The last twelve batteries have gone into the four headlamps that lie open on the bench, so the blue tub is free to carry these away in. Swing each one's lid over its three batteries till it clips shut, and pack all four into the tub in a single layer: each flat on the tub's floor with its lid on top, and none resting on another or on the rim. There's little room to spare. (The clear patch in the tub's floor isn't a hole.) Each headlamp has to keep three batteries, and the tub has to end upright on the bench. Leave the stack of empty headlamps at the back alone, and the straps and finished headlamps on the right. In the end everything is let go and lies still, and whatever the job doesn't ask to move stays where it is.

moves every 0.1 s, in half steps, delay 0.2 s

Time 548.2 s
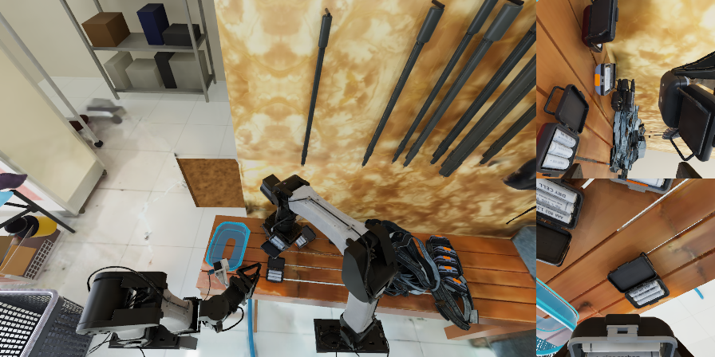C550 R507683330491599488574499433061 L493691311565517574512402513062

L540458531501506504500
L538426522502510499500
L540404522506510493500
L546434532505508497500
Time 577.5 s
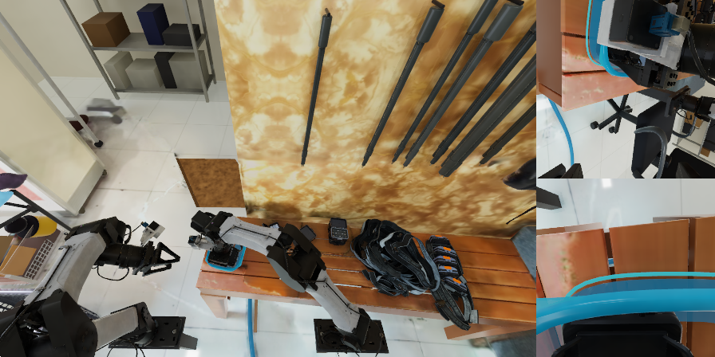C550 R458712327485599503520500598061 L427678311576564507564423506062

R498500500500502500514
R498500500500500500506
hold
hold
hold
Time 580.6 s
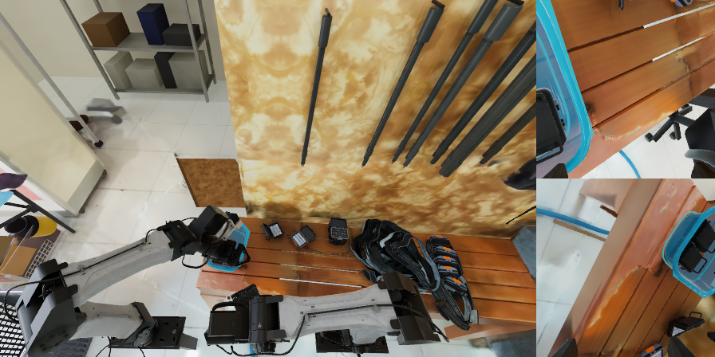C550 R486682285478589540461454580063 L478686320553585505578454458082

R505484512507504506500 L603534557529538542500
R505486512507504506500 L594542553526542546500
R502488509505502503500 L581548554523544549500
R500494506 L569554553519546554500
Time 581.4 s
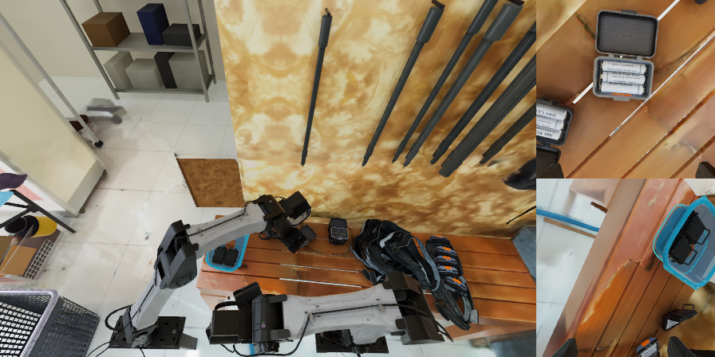C550 R487681286477587544463450579063 L518691337528595512564490424087

L470572497498506524500
L477558500498504518500
L488540505499502510500
L492536506500502508500
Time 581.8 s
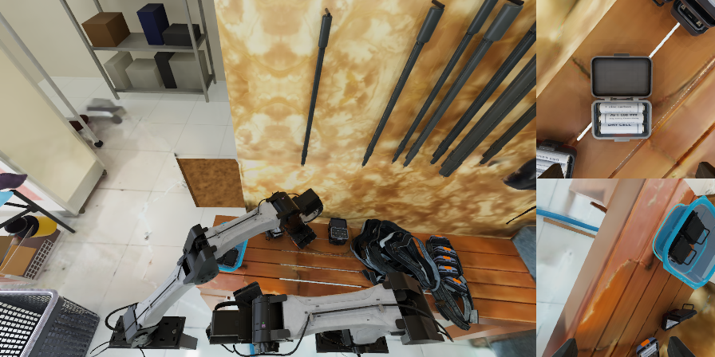C550 R487680286477587544463450579063 L527692343527595515557497418087

L494536507500502508500
L494536507500502508500
L494534507500500508500
L497522505
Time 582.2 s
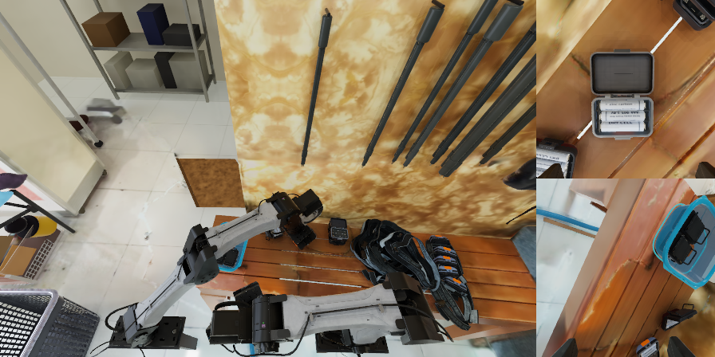C550 R487680286477587544463450579063 L526693342526595515557498418087

L499506504
L501494502
L503490503
L504490501
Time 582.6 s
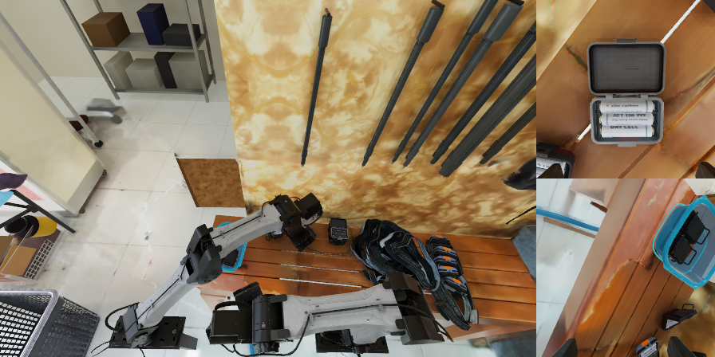C550 R487680286477587544463450579063 L525699342521597514556500417087

L504490501
L502496500
hold
hold
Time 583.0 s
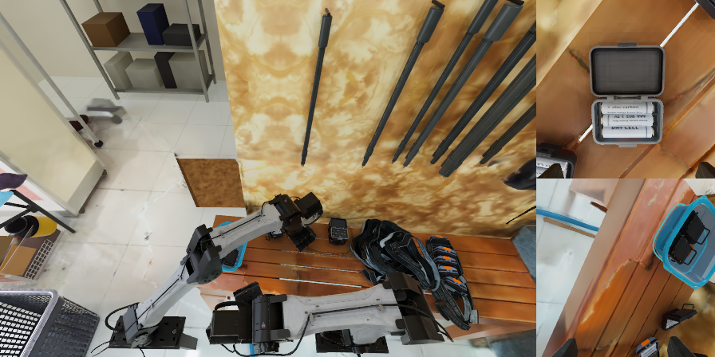C550 R487680286477587544463450579063 L526698343522596515556500417087

hold
L507502504503500497500
L514508510504500493500
L512530509503500495500
L507552506500500498500
L505552503
L509540506
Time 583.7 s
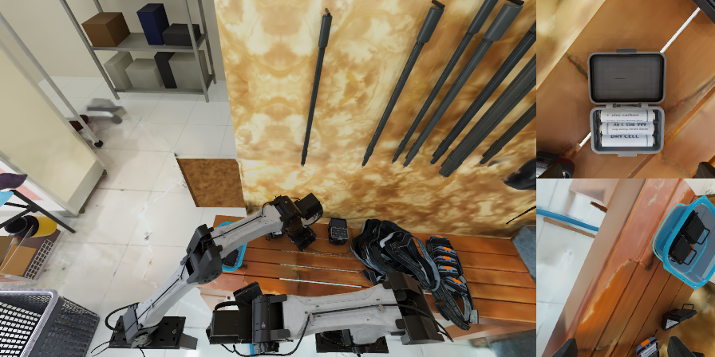C550 R487680286477587544463450579063 L527701343523596515556500417087

L513534507
L511532505
L506536501500500500500
L502542500
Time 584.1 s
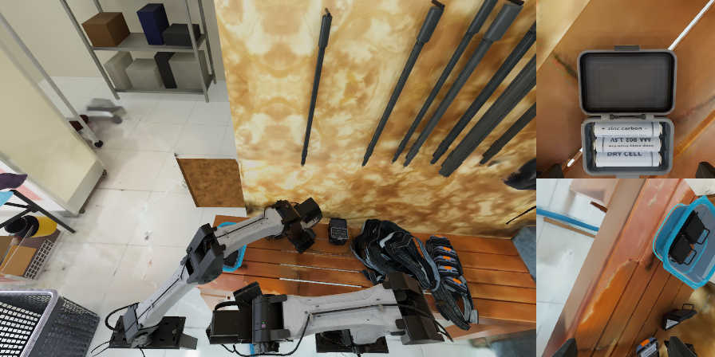C550 R487680286477587544463450579063 L527705344523596516556500417087

L498538500
L496534499
L497526497
L498522500
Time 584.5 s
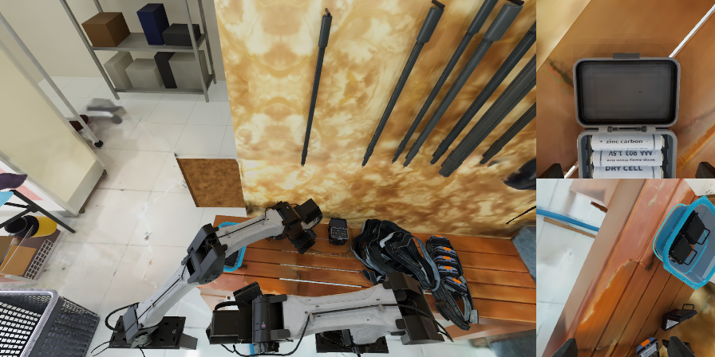C550 R487681286477587544463450579063 L528707344524596516556500417087

L496522499
L496522499
L497522497497500503470
L499516498497500503470
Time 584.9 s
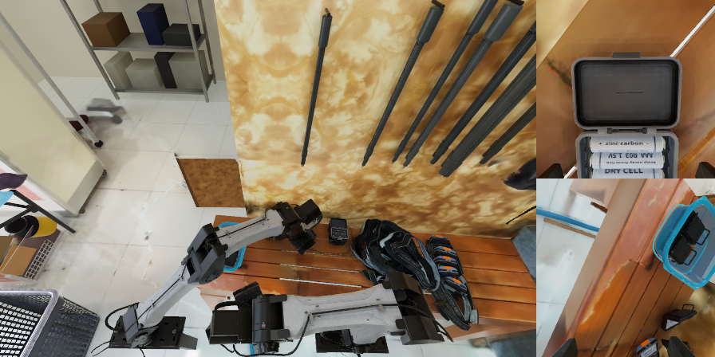C550 R487680286477587544463450579063 L528708344524596516556500417087

L500506498500500502483
L500502500500500500495
L500502500500500500495
L500502500500500500495
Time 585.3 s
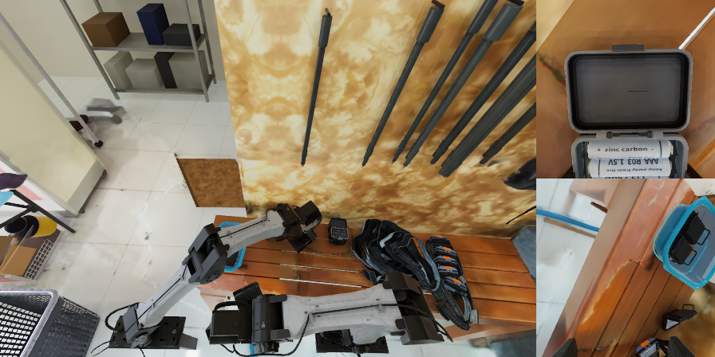C550 R487681286477587544463450579063 L528710344523596515556500417062

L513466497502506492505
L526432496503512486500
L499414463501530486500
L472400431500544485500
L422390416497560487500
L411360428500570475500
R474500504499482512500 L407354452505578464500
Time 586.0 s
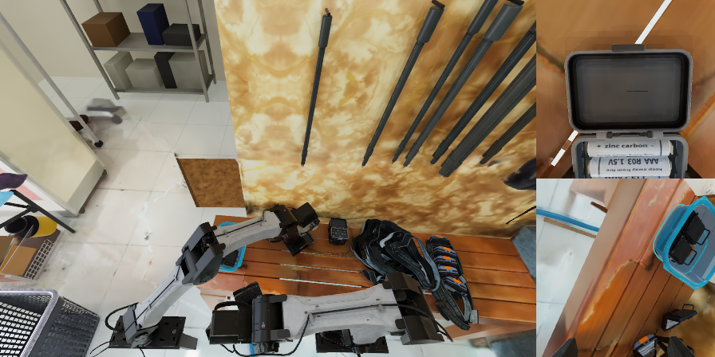C550 R487681286477587544463450579063 L521709338521597509546498411062

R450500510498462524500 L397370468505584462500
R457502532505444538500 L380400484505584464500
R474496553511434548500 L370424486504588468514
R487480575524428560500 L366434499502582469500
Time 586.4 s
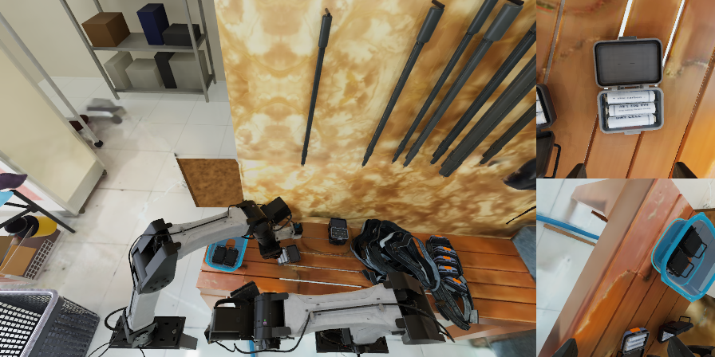C550 R484681286472587542459450577063 L505695329529596499518493402057

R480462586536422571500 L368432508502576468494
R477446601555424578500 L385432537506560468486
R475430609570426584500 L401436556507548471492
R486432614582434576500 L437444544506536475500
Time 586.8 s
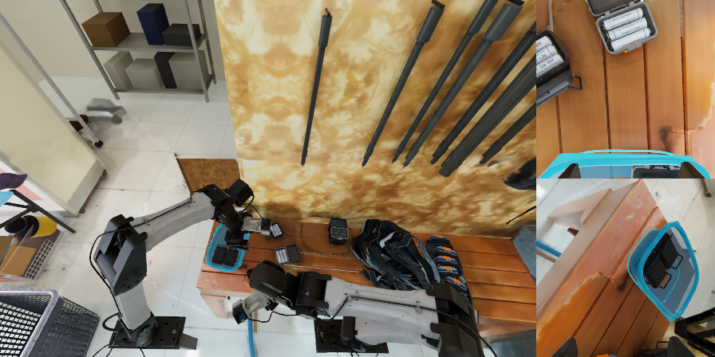C550 R489686303442574535454435561063 L480688336537592487481493402061

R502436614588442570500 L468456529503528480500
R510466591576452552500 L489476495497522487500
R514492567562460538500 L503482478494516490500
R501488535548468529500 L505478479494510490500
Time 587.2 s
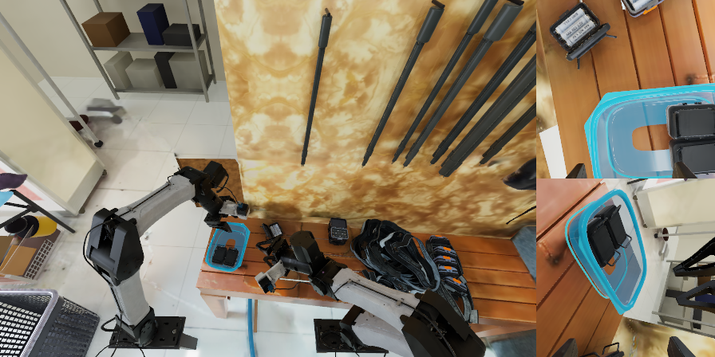C550 R493687324421548537466414538063 L468683348543589488470501405057

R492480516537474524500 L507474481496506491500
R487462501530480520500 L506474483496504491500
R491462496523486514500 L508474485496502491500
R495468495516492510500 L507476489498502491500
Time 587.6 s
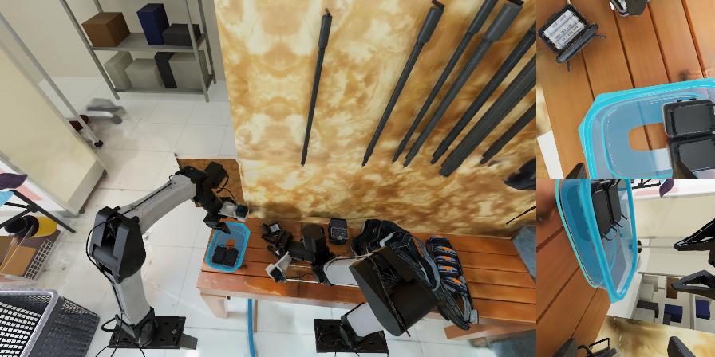C550 R495692335411532534473405518063 L468684347543589484464500407057

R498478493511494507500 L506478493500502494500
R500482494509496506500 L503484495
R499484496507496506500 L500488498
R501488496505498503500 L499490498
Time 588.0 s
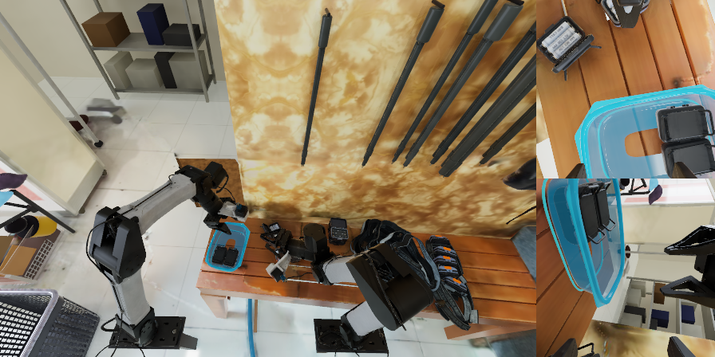C550 R494690335409527532476404512063 L469682345545587481463499407057

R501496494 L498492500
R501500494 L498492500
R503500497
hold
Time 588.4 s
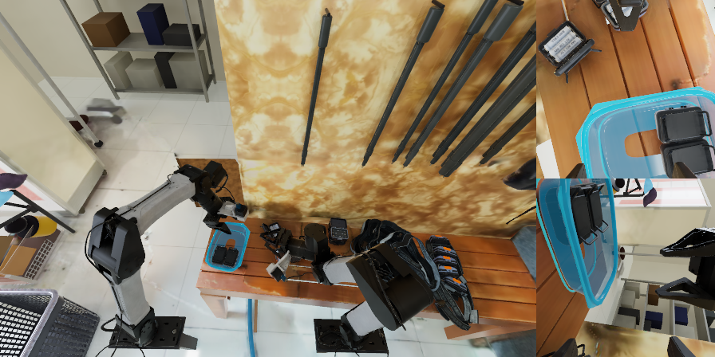C550 R494688335408524532478403509063 L469681345546587481463499407057

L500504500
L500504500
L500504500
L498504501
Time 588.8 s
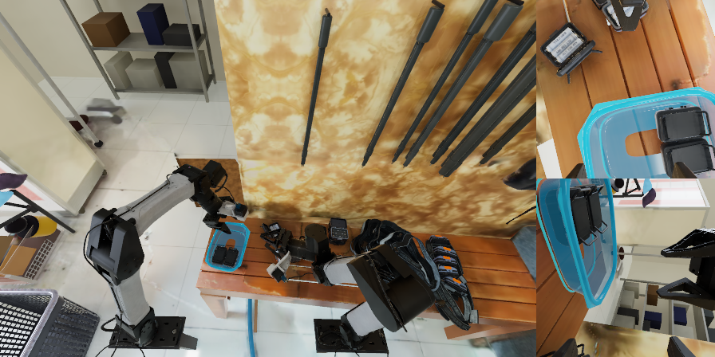C550 R494688335408524532478403509063 L469680345546587482463500407057

L498504501
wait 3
R504510483489506495500
R509518465480512491500
R510510453480518489500
R509502449481520487500
R512500453481524487500
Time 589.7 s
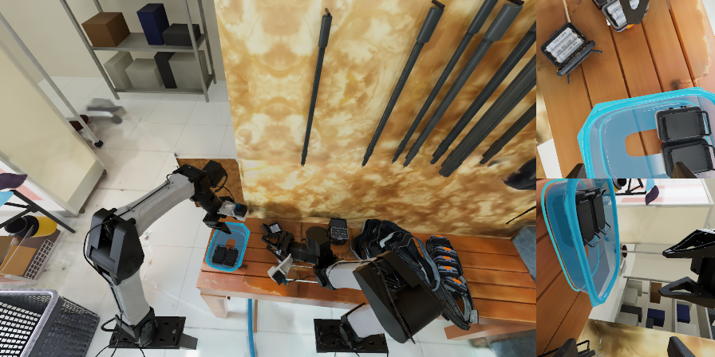C550 R495688333409525533477403510063 L469680345546587482463500407057

R515502456479528484500
R519506459479534484500 L511508497501486504500
R522506462480538482500 L525512492504474509500
R528500470483548485500 L550518467502460517510
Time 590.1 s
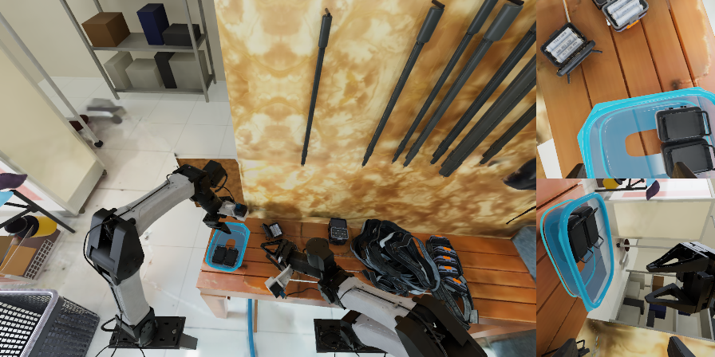C550 R495682324412527538476404513063 L469680345546587482463500407057

R533492477485554486500 L574514451503452519510
R539484485485568492500 L597526444502442523516
R545474493486580499500 L605538450502432525511
R528480455493566502500 L618536472505426522512
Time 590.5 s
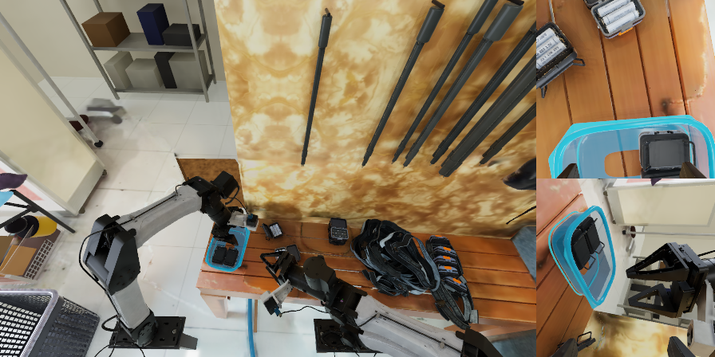C550 R495678313417531547474405518063 L474684338541590484472496404066

R510488418500550506500 L627530489510422519506
R512512435504538499500 L629538514511430513500
R520522478507538498500 L627542530511438505500
R527506523508540502500 L578548534508454502500
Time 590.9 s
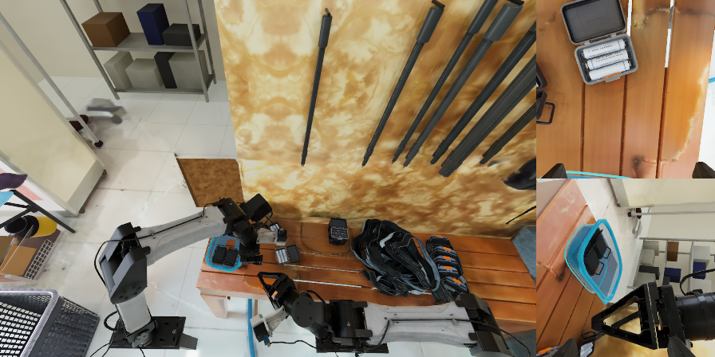C550 R494675299426535557477406526063 L493689325531595494495495400082

R517488521506528510500 L536552530505466503500
R509482513504518509500 L510534525503478503500
R506480510501512511500 L509522521504486501500
R503484505500510508500 L506520516504490501500
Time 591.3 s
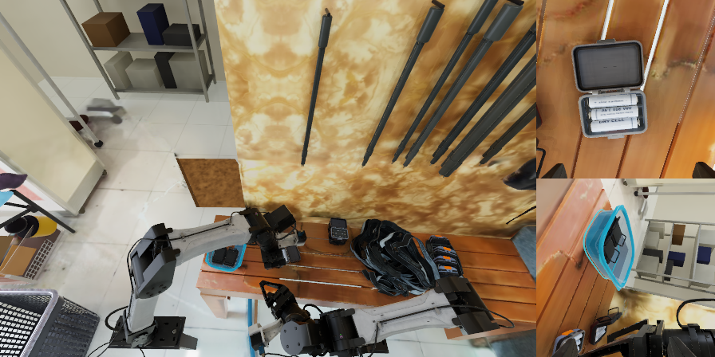C550 R497681295436537567474407526063 L507696325527596503516498401082

R501484504500508506500 L507518514503492503500
R500488502501506504500 L507518514503492503500
R498488501 L505518514501492502500
R496490501 L507514512502494500500
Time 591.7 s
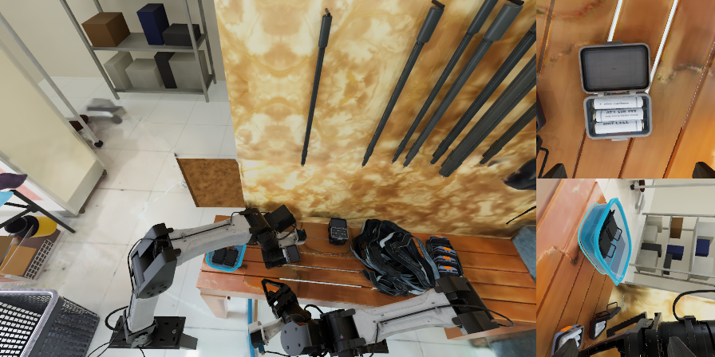C550 R498680296437535569477406527063 L507696326527596504518499402082

R498494500 L508502508
L508494508
L507494506
L503494503
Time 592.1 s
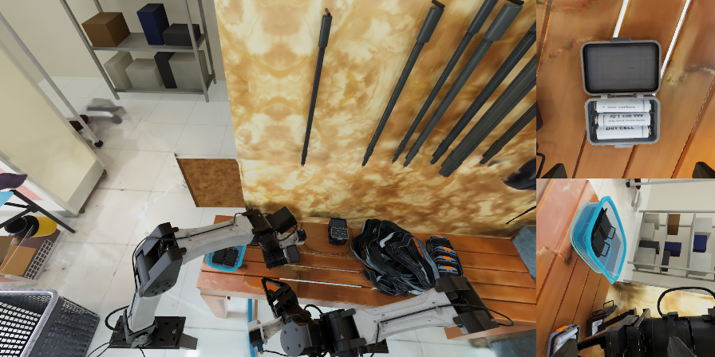C550 R497678296437534570480406527063 L507699327525597505521500402082

hold
hold
hold
L505514503500498498500
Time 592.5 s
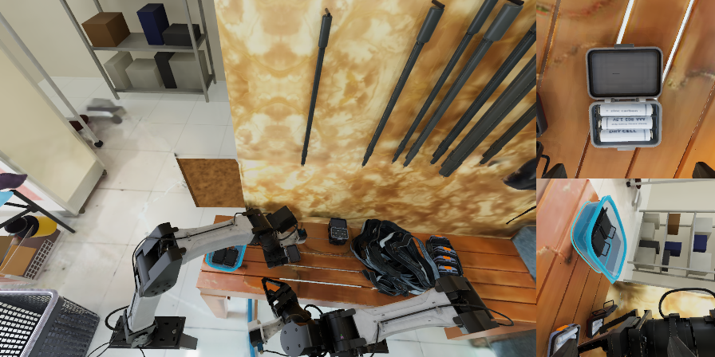C550 R498678296438534570479406527063 L508698328526596506521500402082

L512528509503496497500
L510544509
L503560503
L497562497497500503500
L499554498
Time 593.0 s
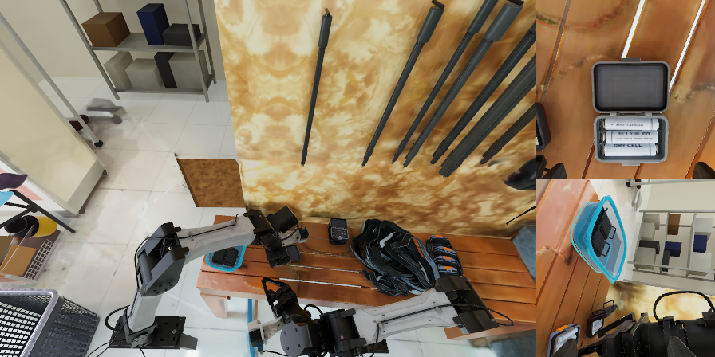C550 R497678296438534570479406527063 L510701329529595508522501403082

L499544496
L495540495497500503500
L492532492
L492526492
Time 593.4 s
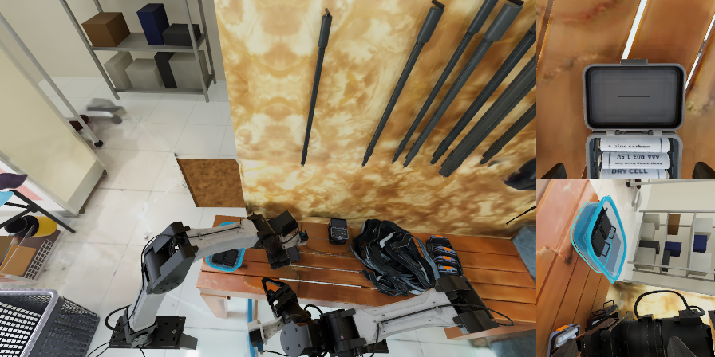C550 R497678296438534570479406527063 L511707330528596508523501403082

L490520491
L490518491
L488518491
L488518491
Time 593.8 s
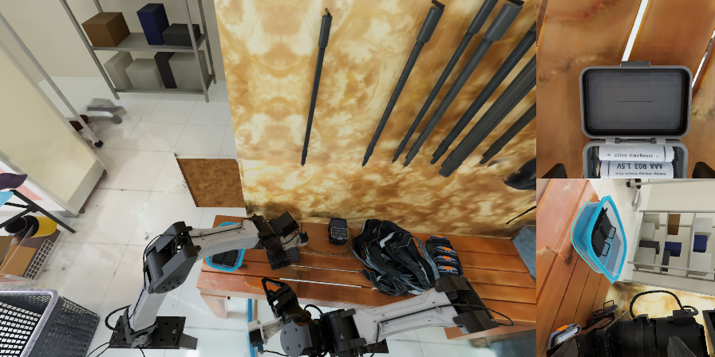C550 R497678296438534570479406527063 L511708330528596508523501403082

L490514491497500505474
L495508495497500503474
L497504495500500502486
L497502497500500502495
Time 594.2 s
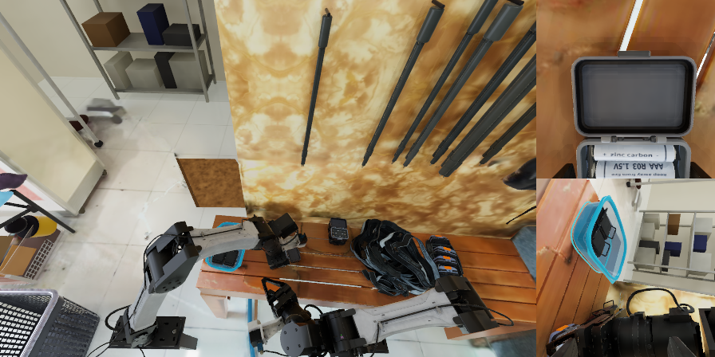C550 R497678296438534570479406527063 L510710329527596507523501403071

L497502497500500502495
L496502499500500502495
L503474495499508498505
L510444492500516494500
L475428477496532491500
L445414465495546488500
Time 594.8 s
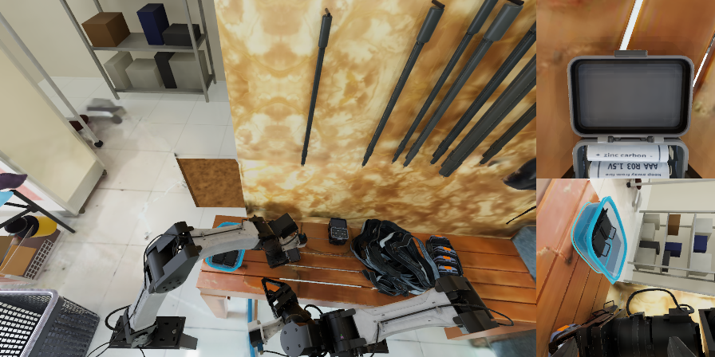C550 R497678296437534570479406527063 L510710329526596506523500403062

L414396472495558480500
L400382489497564472500
R464506487493466502500 L396384511500568467500
R428510474485432502500 L393396516500568467500
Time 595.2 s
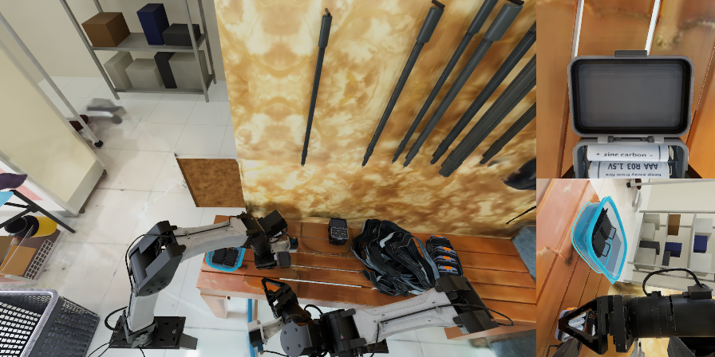C550 R497678296437534570479406527063 L499704325527596496505494400062

R428490517499420518500 L399400532502564466500
R439462553517416537500 L407400542504560466500
R479466598535426534500 L422410555506550468500
R504466616547432526500 L440416565507540471500
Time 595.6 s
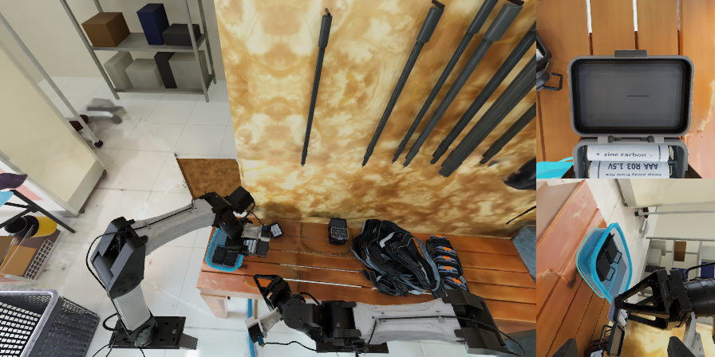C550 R492680302426537556475407528063 L480692333535593487482493402062

R511500618538440514500 L464442545504530476500
R511522610527446509500 L480470522498522485500
R487510561522452512500 L495480497497518489500
R476490529521460514500 L507476489499514489500
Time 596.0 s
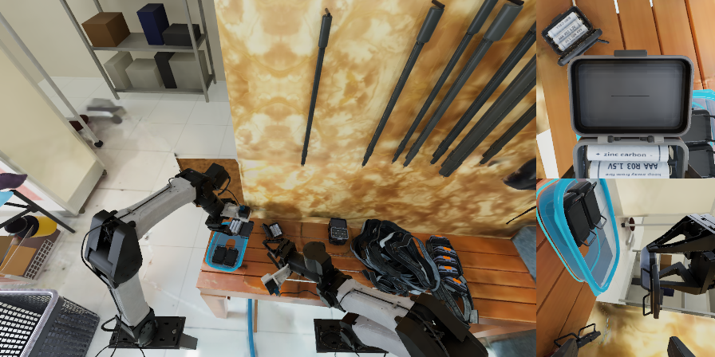C550 R497687329418531547476405521063 L468684346543589486470500405062

R478478497519470513500 L513470491501510488500
R488484491512482509500 L514470493501508488500
R496488491507490506500 L514470495501506488500
R501494494503494503500 L513470497501506488500
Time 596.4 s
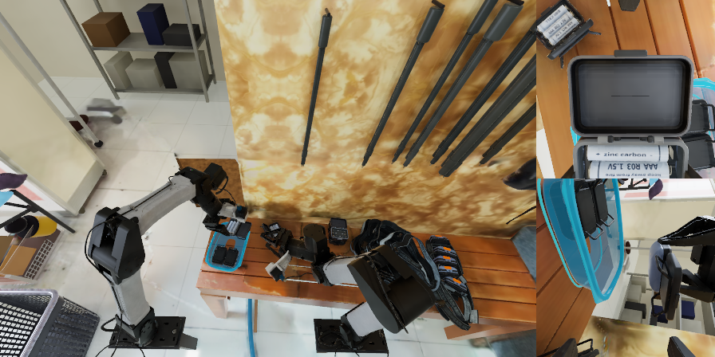C550 R494689336410526534476404512063 L467685346542589483466498406062

R503500495 L511474497501506490500
R503500495 L507482496502504492500
R503502497 L503490495
R503502497 L500494498
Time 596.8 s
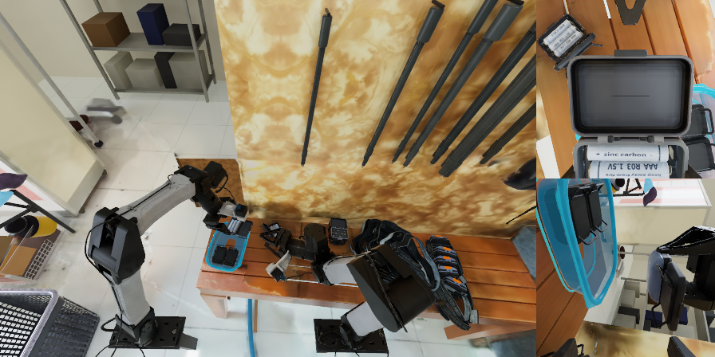C550 R494688335408524532478403509063 L468682346545587482464499407062

R505504497 L499496498
R502506499 L498496500
R503506497 L498496500
R501506496 L498496500
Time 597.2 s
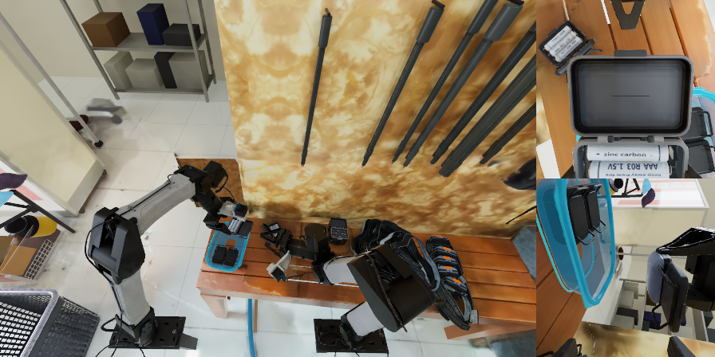C550 R494687335408523532478403508063 L469681345546587481463499407062

R501506496
R500504498
hold
L498504500
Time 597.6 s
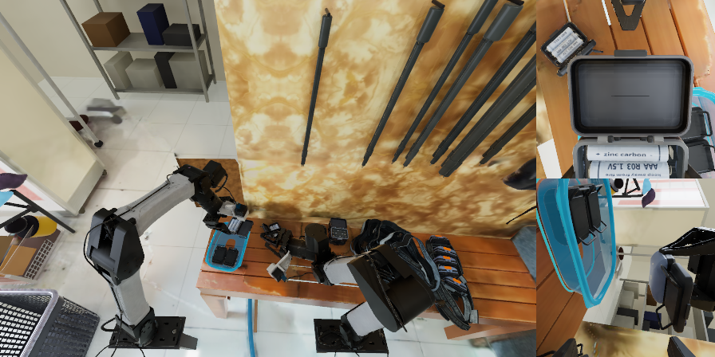C550 R494688335408523532478403508063 L469681345546587482463500407062

hold
hold
hold
hold
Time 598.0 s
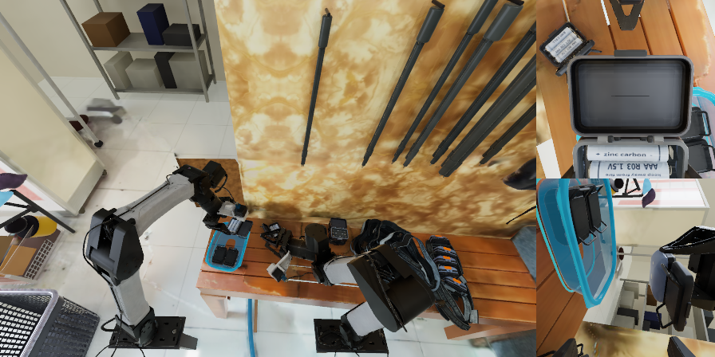C550 R494688335408524532478403509063 L469681345546587482463500407062

R488506507500504500500
R473510516498508500500
R455520522494506499500
R440518526492504498500
R442478533
R449444532503506503500
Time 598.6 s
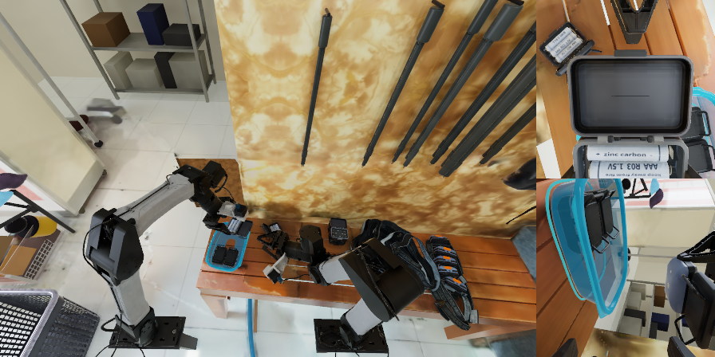C550 R491692335409527531475404512063 L469681345546587482463500407062

R457414532509508506500
R459398533510508509500
R450428535508506508500
R439460538504504507500
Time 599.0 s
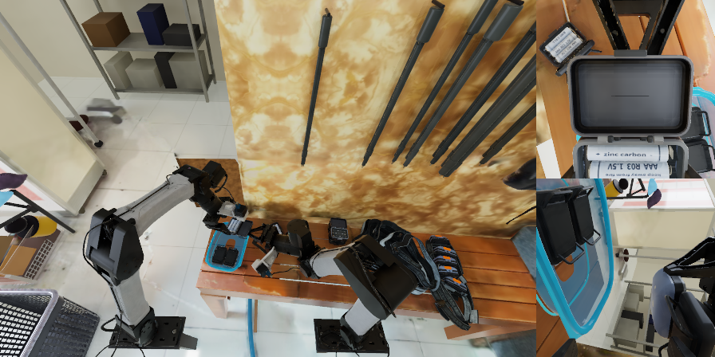C550 R482686339409526531476404510063 L469681345546587482463500407062

R440506534498504501500
R447536530490504498500
R459514525494504500490
R466488520497504503490
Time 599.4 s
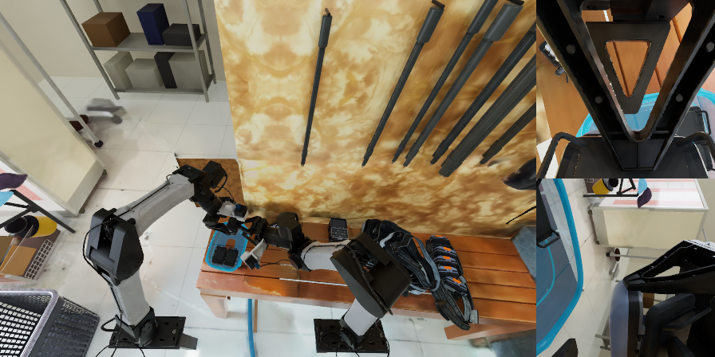C550 R474681342408523532478403507063 L468681345546587482463500407062

R478486515498504501486 L511494497
R487494511496504501491 L514494495
R492500508496504499495 L511494497
R494502507 L509494498
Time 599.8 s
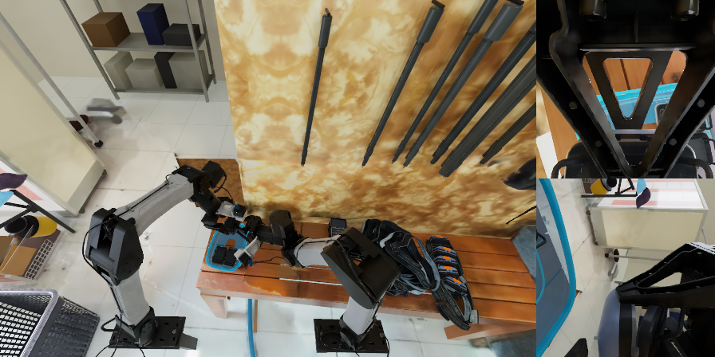C550 R469681345408523532478403506047 L467682345544588483464500407062

R494502507 L507494498
R494502507 L507494498
R494504507496502499474 L506496500499500498508
R497504505496502499474 L504496501
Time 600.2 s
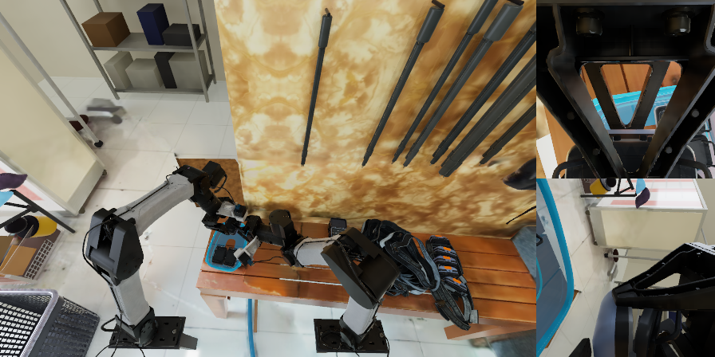C550 R468681345408523532478403507044 L468681345545587482464500407062

R497502503498500500486
R498500501498500501489
R498500501500500502489
R498500500500500502489
